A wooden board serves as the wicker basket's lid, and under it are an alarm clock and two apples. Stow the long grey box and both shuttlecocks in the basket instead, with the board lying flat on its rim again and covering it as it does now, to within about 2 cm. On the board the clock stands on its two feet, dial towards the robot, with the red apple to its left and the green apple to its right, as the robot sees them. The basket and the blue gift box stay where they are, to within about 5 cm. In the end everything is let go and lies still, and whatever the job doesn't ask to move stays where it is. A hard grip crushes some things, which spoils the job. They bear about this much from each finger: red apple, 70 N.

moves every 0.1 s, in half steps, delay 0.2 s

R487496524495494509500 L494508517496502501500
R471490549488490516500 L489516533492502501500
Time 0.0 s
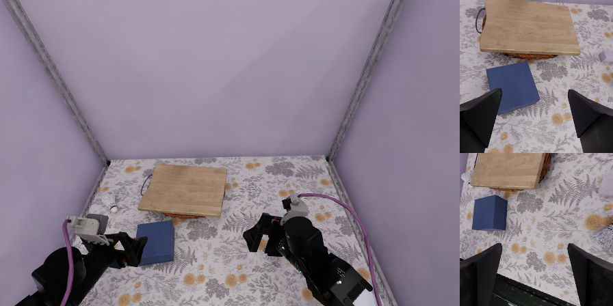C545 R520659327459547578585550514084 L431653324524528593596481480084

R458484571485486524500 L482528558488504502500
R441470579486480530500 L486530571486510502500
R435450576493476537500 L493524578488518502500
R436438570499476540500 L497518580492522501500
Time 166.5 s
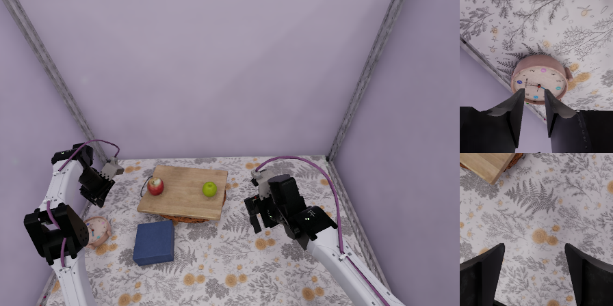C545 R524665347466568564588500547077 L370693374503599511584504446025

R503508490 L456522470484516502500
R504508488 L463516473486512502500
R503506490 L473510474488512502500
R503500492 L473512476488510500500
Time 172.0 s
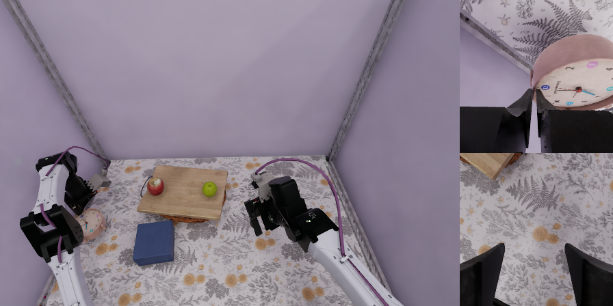C545 R524666345465569563588500548077 L353698368499600499575500434005

L500506500
L500506500
L500506500
L500506500
L500504500
L500504500
hold
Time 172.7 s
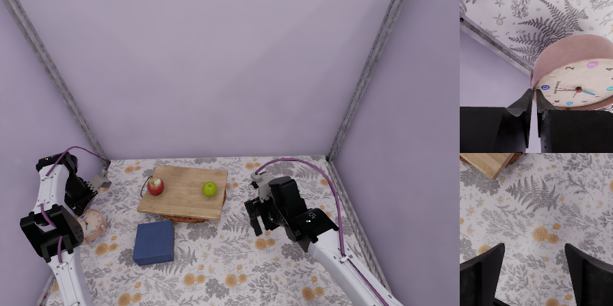C545 R524666345465569563588500548077 L354699367500600497575498434005

hold
L497498504
L497496504
L498496502
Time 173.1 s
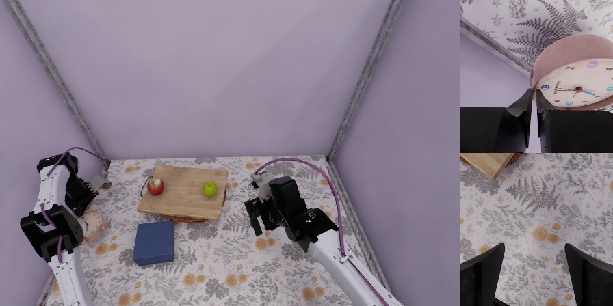C545 R524666345465569563588500548077 L354700367500600497575497434005

L498496502
L513476496508502503497
L528456490511506506497
L553420479521510509497
L571366480536514517497
L557366498540512518497
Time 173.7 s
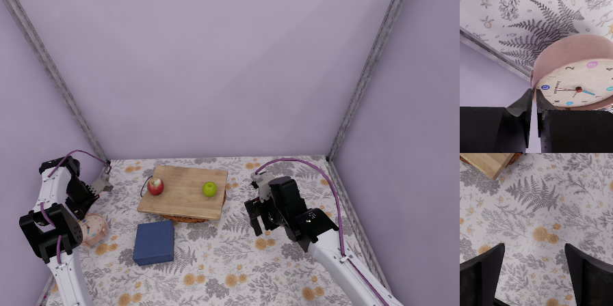C545 R524666345465569563588500548077 L355702364502600494575494434005

L563358501544512518497
L563374495540512518497
L574388476534512515497
L583376469536512517497
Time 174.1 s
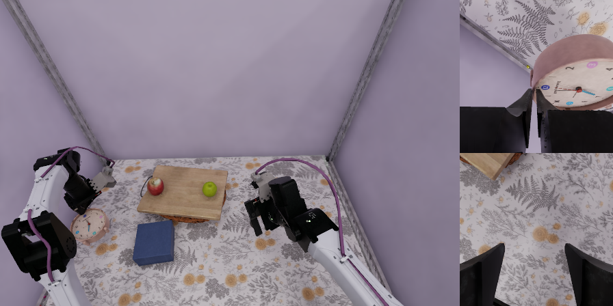C545 R524666345465569563588500548077 L366684361496599510569510428005

L588360474542512520497
L586356474546510520497
L590370476548508521497
L592386478548508521497
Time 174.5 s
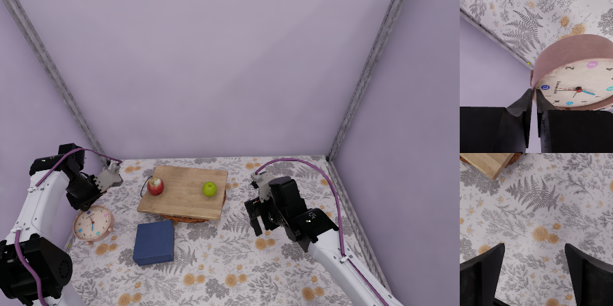C545 R524666345465569563588500548077 L381665356491596527559527424005

L590412488546508520497
L582428503548506521497
L561442514546500516497
L557450524550500517497
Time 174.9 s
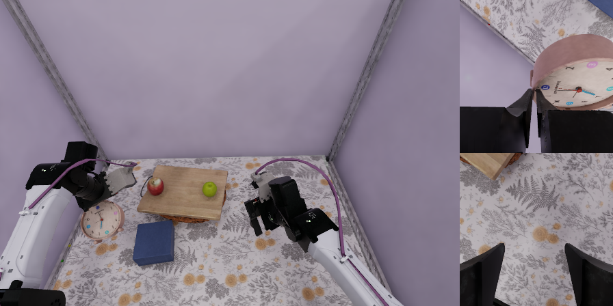C545 R524666345465569563588500548077 L399653351489589544547543423005

L562448531554500516497
L552450531552498515497
L564446535557500512497
L563446541561500510497
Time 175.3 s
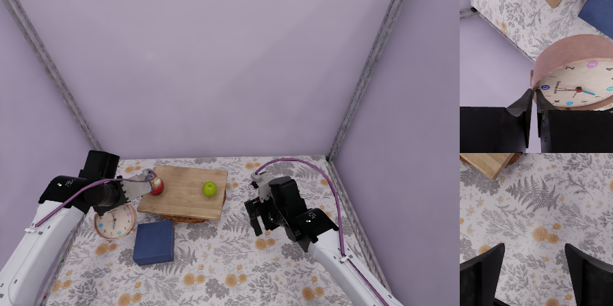C545 R524666345465569563588500548077 L410652350486582555536556426005

L549450537557496510497
L559448542559500508497
L564446547564500507497
L555444544560498504497
